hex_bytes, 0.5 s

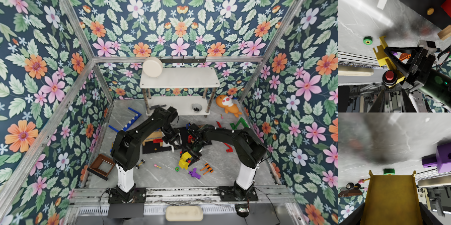R 103 835 301, -55 67 -49, 62 -7 -78, 68. L 51 741 352, 47 81 -36, 76 -16 63, 23. Camera 908, 0 78 63, 100 0 0

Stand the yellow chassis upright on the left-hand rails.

7FC8017FD80080080074A7FE7FB804800800800C2B
